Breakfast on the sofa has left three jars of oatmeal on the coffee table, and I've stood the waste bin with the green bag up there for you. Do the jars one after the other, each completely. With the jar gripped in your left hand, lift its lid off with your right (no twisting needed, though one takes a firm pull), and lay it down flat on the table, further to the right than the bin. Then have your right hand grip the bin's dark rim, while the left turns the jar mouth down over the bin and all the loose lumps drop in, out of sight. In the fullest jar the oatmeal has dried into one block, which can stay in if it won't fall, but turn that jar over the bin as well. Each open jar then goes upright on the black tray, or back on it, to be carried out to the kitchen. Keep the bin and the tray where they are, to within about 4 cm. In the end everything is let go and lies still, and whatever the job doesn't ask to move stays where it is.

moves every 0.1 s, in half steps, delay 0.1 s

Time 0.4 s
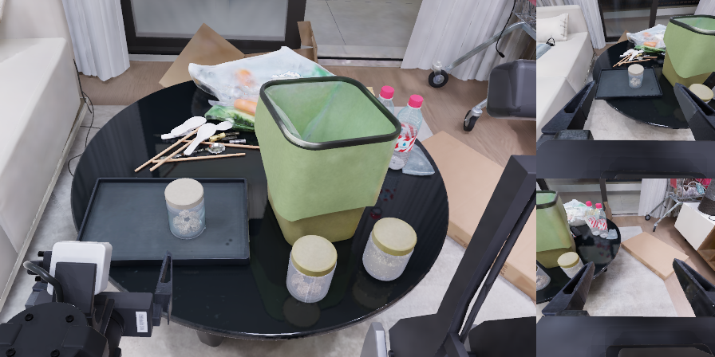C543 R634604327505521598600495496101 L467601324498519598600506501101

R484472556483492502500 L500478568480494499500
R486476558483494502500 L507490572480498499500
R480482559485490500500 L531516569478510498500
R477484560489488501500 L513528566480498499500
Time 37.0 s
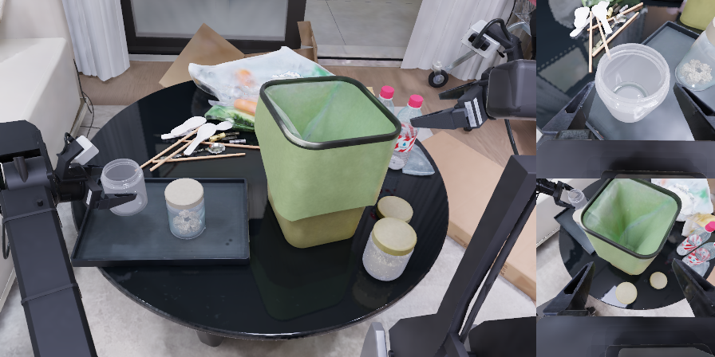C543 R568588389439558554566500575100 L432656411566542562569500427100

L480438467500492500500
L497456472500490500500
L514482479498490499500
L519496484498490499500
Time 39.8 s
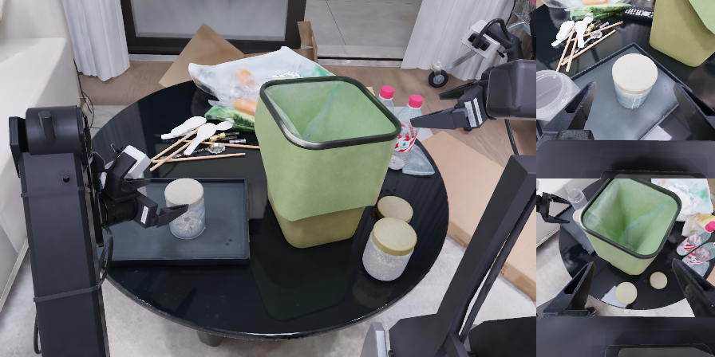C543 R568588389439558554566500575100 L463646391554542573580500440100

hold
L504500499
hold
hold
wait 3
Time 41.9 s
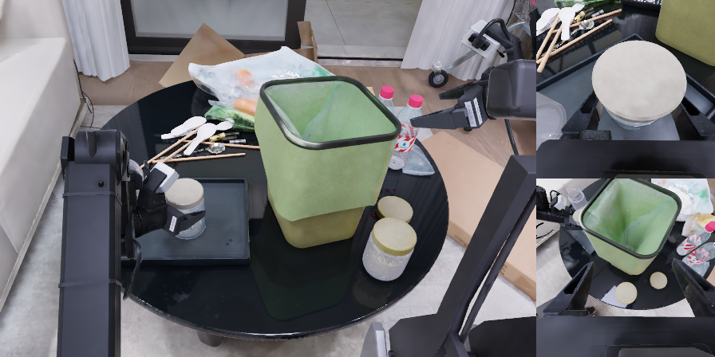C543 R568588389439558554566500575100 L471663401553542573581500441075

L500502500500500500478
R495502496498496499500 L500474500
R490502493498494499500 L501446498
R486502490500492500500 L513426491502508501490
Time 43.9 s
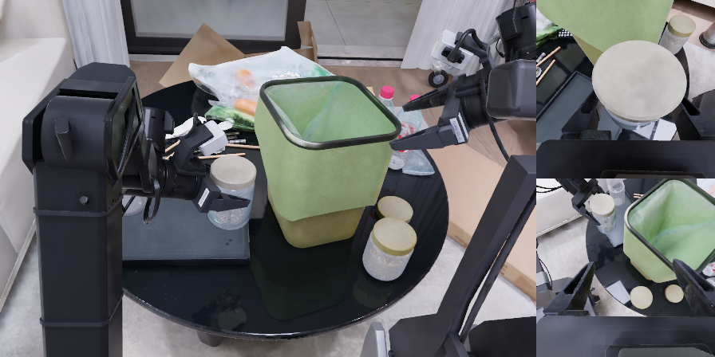C543 R552589375426560530537499593100 L499628378575552540549497413075

R456510465497478497500 L558450464504526501490
R457508467497476497500 L556454464504526501490
R457508467497476497500 L558456462503526503490
R457508467499478498500 L558456462503526503490
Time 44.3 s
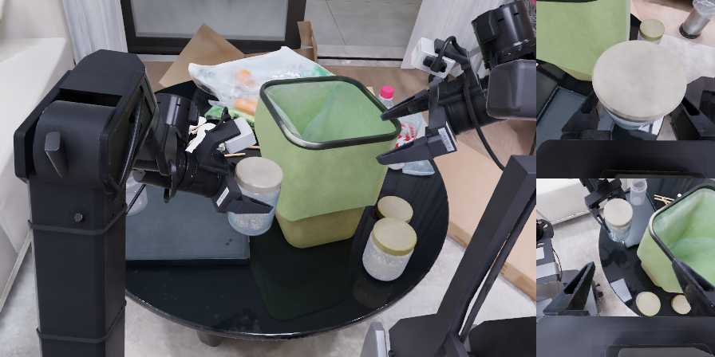C543 R545589368423562517522500597100 L509621370580554527533498406075

R457510467499478496500 L556456462503524503490
R473508478499486498500 L535468479504514501490
R477506485498490499500 L532472482504514501490
R481506484499490498500 L533478480504514501490
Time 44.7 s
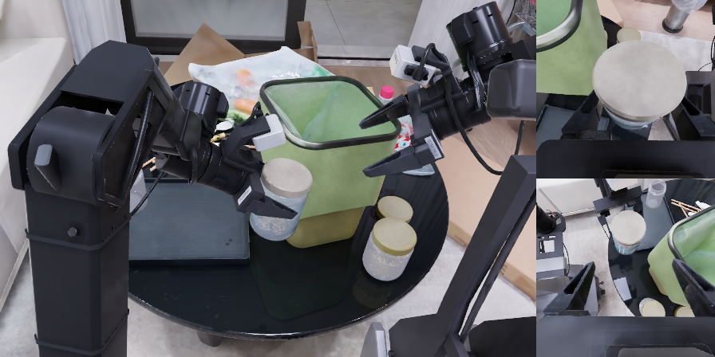C543 R539590364423563509512500599100 L517617365581556517522498402075

R480506484499490498500 L536474477502516501490
R485506487499492498500 L525478484504512501490
R486506490499492498500 L519480491504508499490
R486504490498494499500 L517482490504508499490
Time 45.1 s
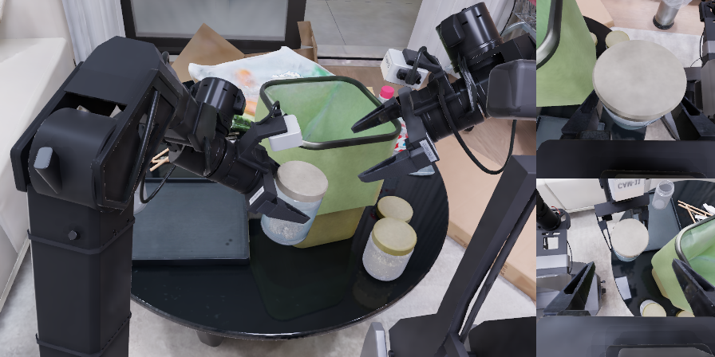C543 R537590362423564505506500600100 L522615361581557511514498401075

R486504490498494499500 L518482488504508499490
R488506490498494499500 L517482492504506499490
R490504493 L512484495
R490506493499496498500 L512486495502504499490
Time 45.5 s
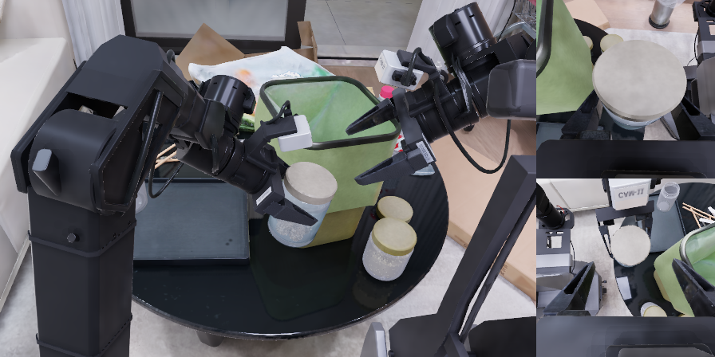C543 R535590360423563502503500600100 L525613359581558508511498401075

R488504490499494498500 L512486493502506499490
R488506490501494498500 L512486493504506499490
R491506493 L509488496
R495506496 L504490499
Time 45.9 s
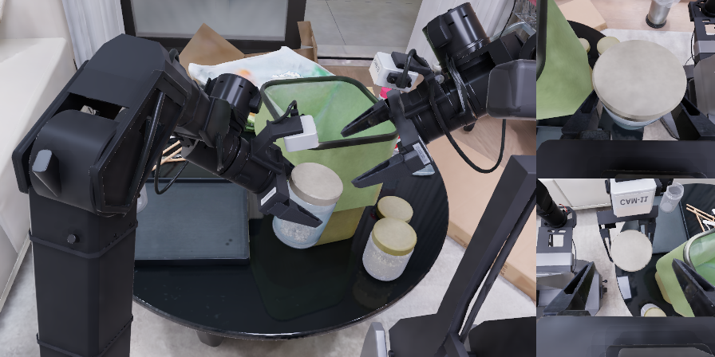C543 R534591359423564500501500600100 L526613358581558506508498400075

R498504499 L504488501
R498504499 L502490501
R498504499 L502490501
R498504499 L502490501
R498504499 L502492501
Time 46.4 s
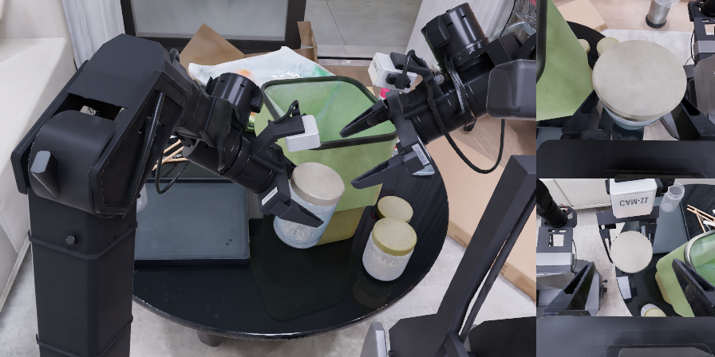C543 R533591359423564500500500600100 L526612358581558506508499400075

L502494501
L502496501
hold
hold
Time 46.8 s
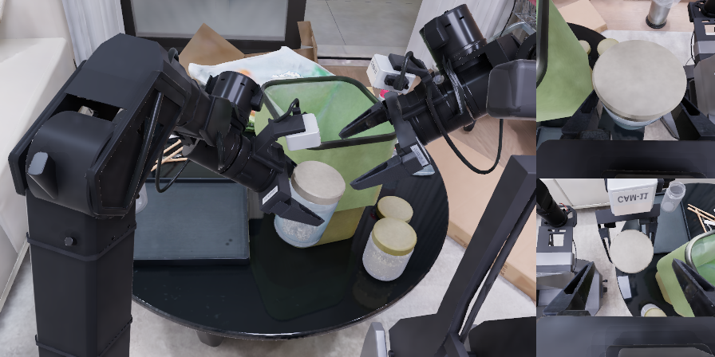C543 R533591359423564500500500600100 L527611358582558506508500400075

hold
R484516498
R469534498
R461548498
R463552498
R477534500
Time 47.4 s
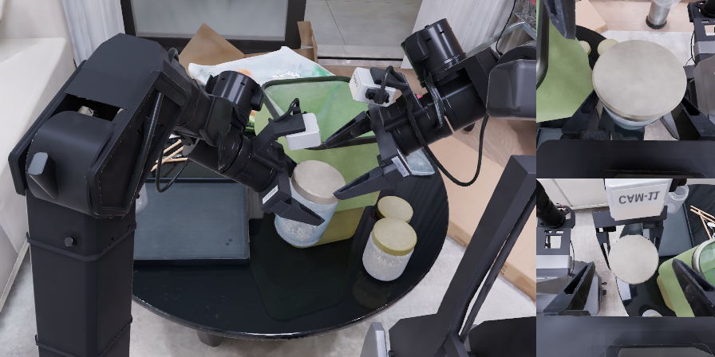C543 R527598358423564500500500600100 L527611358582557506508500400075

R484524500
R483522502
R487514501500500500460
R494512498498500499460
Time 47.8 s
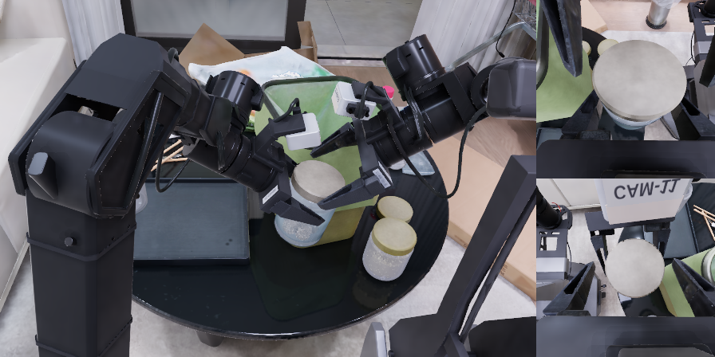C543 R524601358423564499499500600086 L527611358582557506508500400075

R499502502498502499466
R501500502500502500478
R500500500500502500478
R500500500500502500478
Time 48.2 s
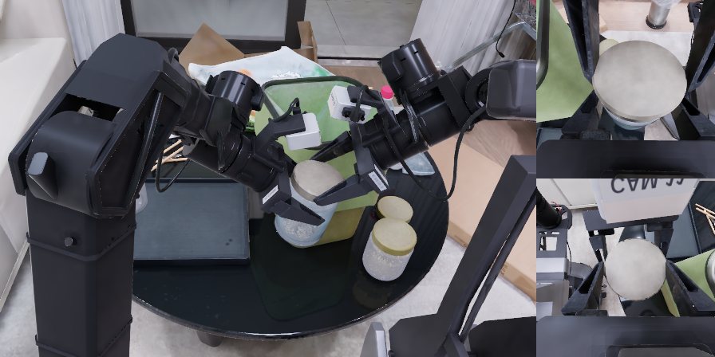C543 R524602358423564499500500600075 L527611358582557506508500400075

R504486501
R506474500
R505462504
R505458504
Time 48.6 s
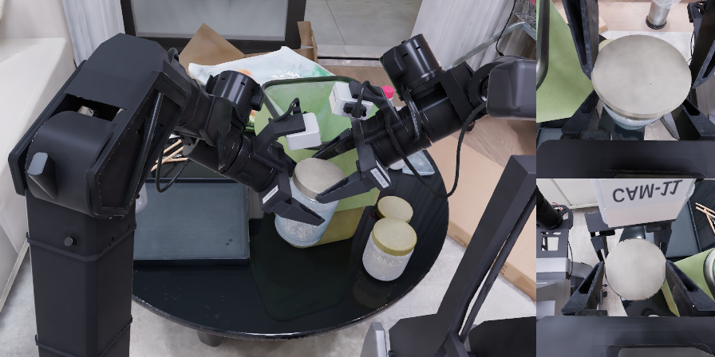C543 R524599358424565499500501600075 L527611358582557506507500400075

R503472503
R499490504
hold
hold
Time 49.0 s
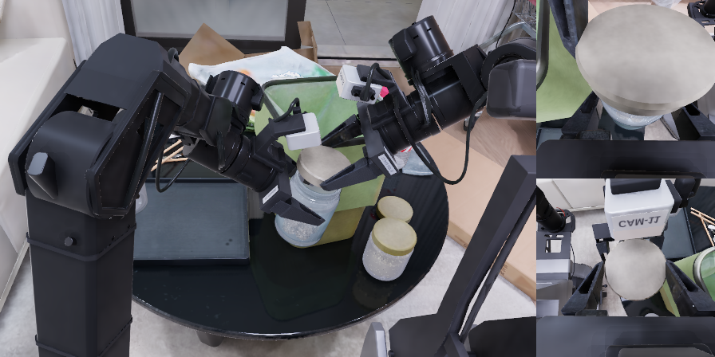C543 R525595358423564500500500600075 L527611358582557506507500400075

hold
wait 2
R527498501
R551496502
R571502507500508500490
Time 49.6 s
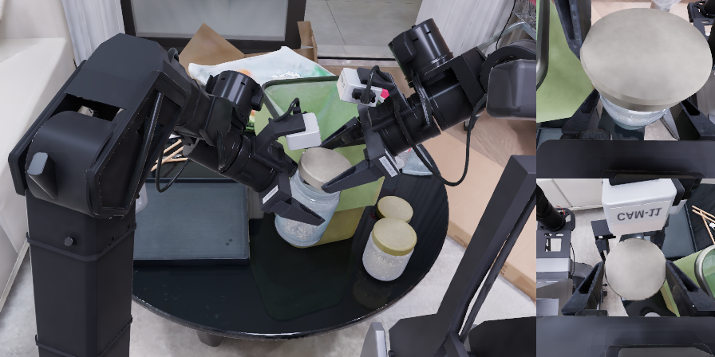C543 R529597358425566499500502600075 L527611358582557506507500400075

R573504514502514501490
R570518515501520498490
R567530521501524498490
R565534520501526498490 L499492504498498499490
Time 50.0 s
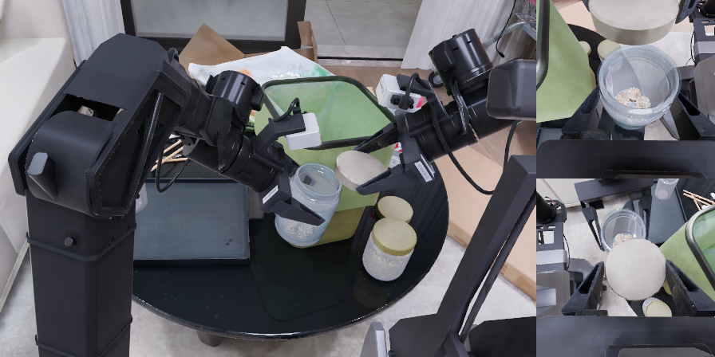C543 R541600362425566509513501599075 L527611358582557506507500400075

R565536520499526498490 L500482508499498496490
R565534520501524498490 L501470513500496494490
R564534522501526498490 L499466512500492494490
R561534519501524498490 L498448522501490488490
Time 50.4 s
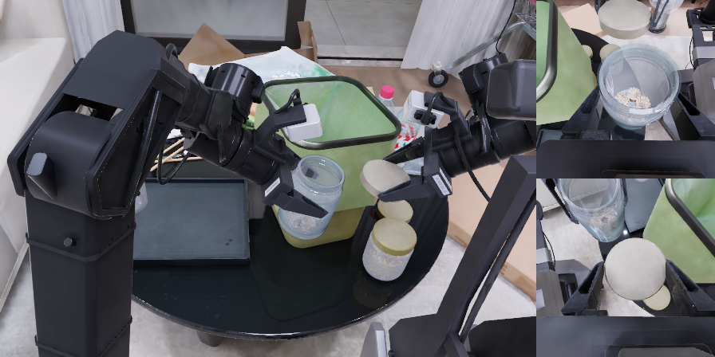C543 R553608367429567522530501595075 L527607359583555508510499400075

R557532518501522498490 L500434531504488485490
R544522512501516498490 L500446531506490487490
R542520514499516498490 L500446531506490487490
R545524519501520498490 L499444539502486484490
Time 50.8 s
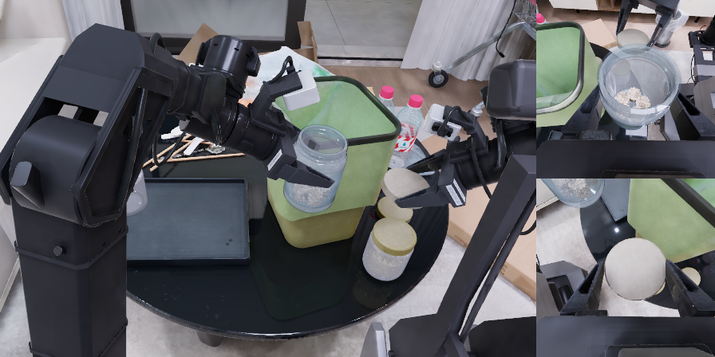C543 R562613370433568530542501591075 L528596365587547514517498401075

R539522517501518498490 L498448537506488487490
R541526518498518499490 L499448539508488486490
R546528523500522500490 L500446546505486483490
R538524519501516498490 L498458539506490487490
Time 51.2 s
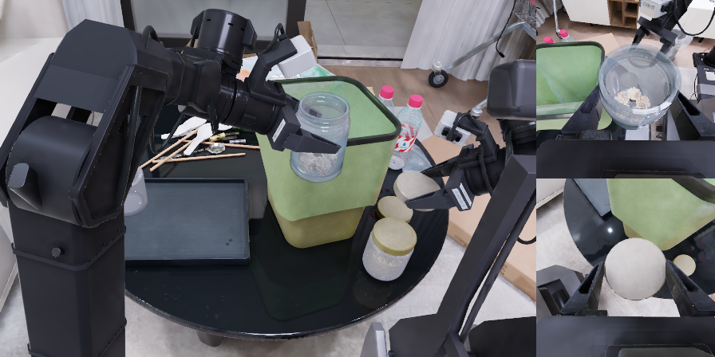C543 R570619375439569539555501584075 L529586373590536524526499403075

R536526518499516498490 L498464543508488488490
R544532529499522498490 L502462554506486485490
R535526522499518498490 L498472543507490490490
R533534524499518498490 L497476547507488490490
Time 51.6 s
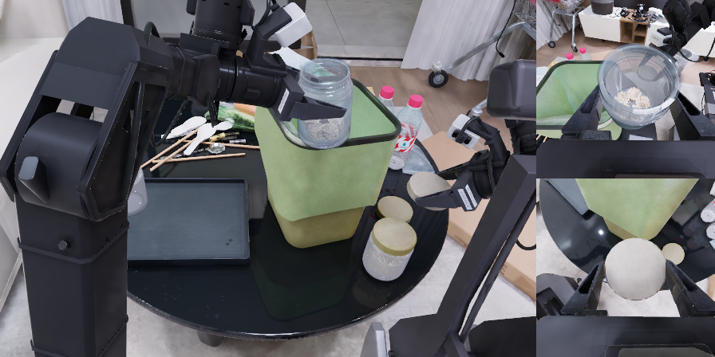C543 R578623379445570546565500576075 L529579381591527531532500405075

R538536534499522498490 L499474558504484485490
R546546542497528497490 L499472570509484484490
R545550546497528497490 L499478570511484484490
R539548546497526497490 L499484570510484486490
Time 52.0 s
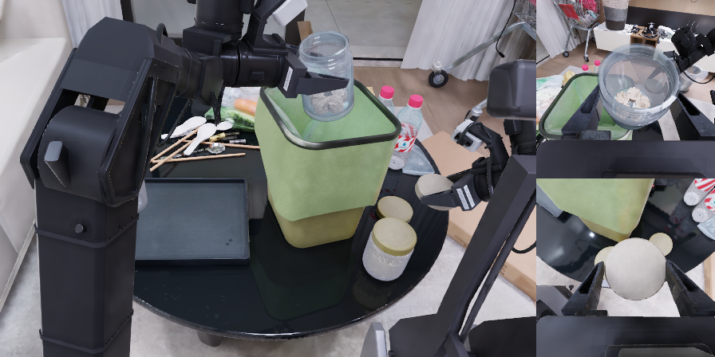C543 R585630387455570555577500564075 L530573392590516541542499409075

R539548548497528497490 L498488566508486486490
R533546553496528499490 L499492564508486488490
R530546556496526499490 L497494563510486488490
R527546559499526498490 L498496560509488490490
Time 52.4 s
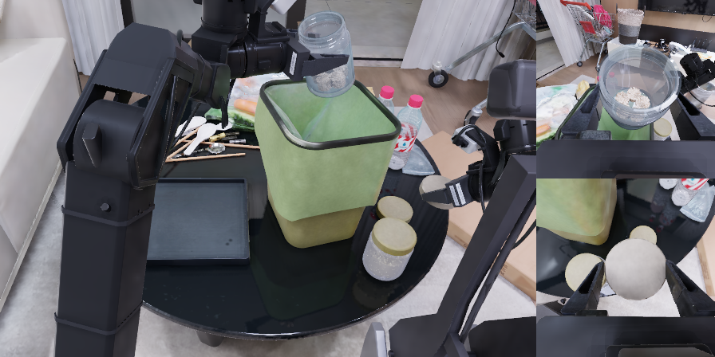C543 R592639397467573560588500548075 L530572404587506549549499413075

R525544561499526498490 L499498556509488490490
R520542562498524499490 L498498553507488490490
R518542563496524499490 L499500549507490491490
R518544563496526499490 L500500546508492492490
